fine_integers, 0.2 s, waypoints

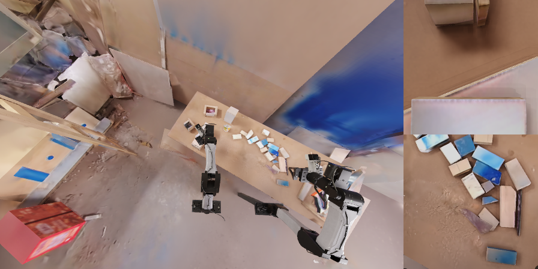R 272 -273 322, 47 0 -88, 1 -100 1, 92. L 510 287 100, 39 31 -87, 62 -78 0, 77. Camera 215 279 1058, 31 1 -95, 4 -100 1
27168,-27296,32207,30466,233,7529,9200,50983,28659,10032,-27232,-9524,-7268,7749

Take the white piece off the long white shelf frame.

27166,-27293,32214,30467,233,7532,9200,50439,28546,11084,-27294,-9427,-6866,3705
